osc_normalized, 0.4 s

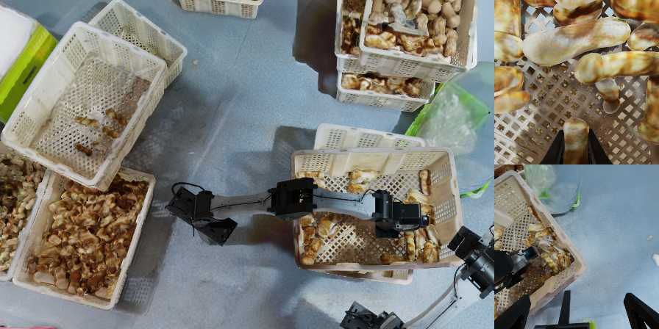R 279 -362 679, 46 -2 -89, -3 -100 1, 94. L 287 -179 377, 15 -25 -96, -86 -50 0, 23. Camera -241 -17 2209, 24 16 -96, 56 -83 0

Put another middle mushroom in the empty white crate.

[0.000, 0.000, 0.000, 0.000, 0.000, 0.000, -1.00, -0.008, 0.239, 0.287, -0.003, 0.000, 0.133, 0.56]
